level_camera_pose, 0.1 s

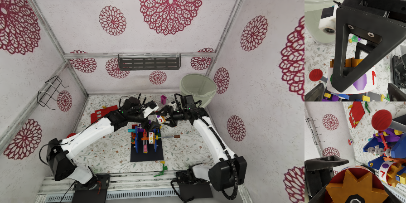R 52 597 389, -86 48 16, 45 87 -20, 71. L 24 591 376, 85 49 21, 30 -11 -95, 90. Camera 884, 0 76 65, 100 0 0
R513649347414548516545587480071 L506648344585549521530489405090

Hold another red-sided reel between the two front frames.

R513649347414548516545587480031 L508648346584548524533489406091
